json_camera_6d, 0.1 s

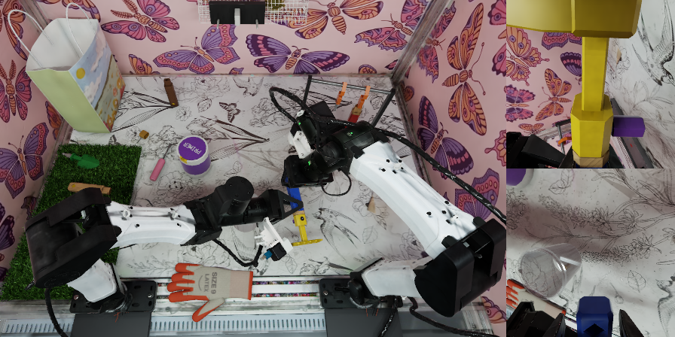R 95 30 749, -36 33 87, 92 -3 39, 42. L 102 88 737, 92 -4 38, -34 38 86, 20. Camera 849, 2 -48 -88
{"right": {"position": [0.095, 0.030, 0.749], "rotation": [-0.156, -0.942, 0.296, 0.920, -0.029, 0.392], "gripper": 0.042}, "left": {"position": [0.102, 0.088, 0.737], "rotation": [0.182, 0.925, -0.334, -0.338, 0.378, 0.862], "gripper": 0.020}}

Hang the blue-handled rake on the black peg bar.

{"right": {"position": [0.094, 0.038, 0.753], "rotation": [-0.175, -0.934, 0.313, 0.921, -0.043, 0.387], "gripper": 0.043}, "left": {"position": [0.102, 0.088, 0.737], "rotation": [0.184, 0.925, -0.333, -0.339, 0.378, 0.862], "gripper": 0.008}}
